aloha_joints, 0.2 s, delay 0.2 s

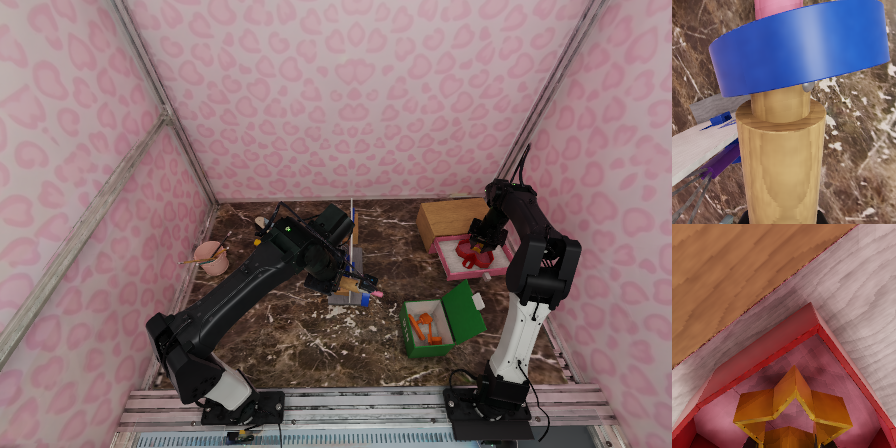R joints -11 123 111 -76 0 20, 414 -389 103, 1 0 -100, -53 -85 -1, 27. L joints -45 88 96 -78 3 69, 226 65 255, 20 -27 -94, -88 38 -30, 27. Camera -114 59 873, 64 1 -77, -1 -100 -2
[-0.787, 1.543, 1.675, -1.359, 0.044, 1.212, 0.30, -0.198, 2.155, 1.936, -1.321, -0.001, 0.347, 0.30]

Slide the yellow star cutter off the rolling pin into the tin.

[-0.787, 1.543, 1.675, -1.359, 0.044, 1.212, 0.18, -0.199, 2.151, 1.908, -1.300, 0.002, 0.343, 0.18]
